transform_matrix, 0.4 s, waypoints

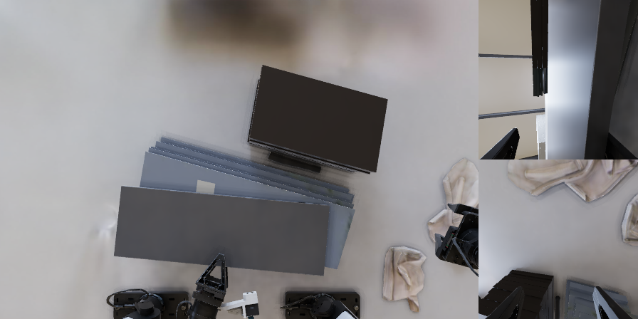R 253 -451 186, 26 -11 -96, -93 24 -27, 70. L 160 35 132, 92 -31 -23, -25 -1 -97, 80. Camera 364 -6 849, 4 0 -100, 0 -100 0
right matrix: -0.262 -0.931 0.256 0.253 -0.964 0.241 -0.109 -0.451 0.039 -0.275 -0.961 0.186; gripper: 0.070
left matrix: -0.300 -0.247 0.921 0.160 -0.950 -0.006 -0.311 0.035 0.082 -0.969 -0.233 0.132; gripper: 0.080

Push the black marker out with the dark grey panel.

right matrix: -0.260 -0.931 0.256 0.253 -0.965 0.240 -0.108 -0.451 0.039 -0.275 -0.961 0.186; gripper: 0.069
left matrix: -0.227 -0.243 0.943 0.177 -0.973 0.028 -0.227 0.051 0.029 -0.970 -0.243 0.125
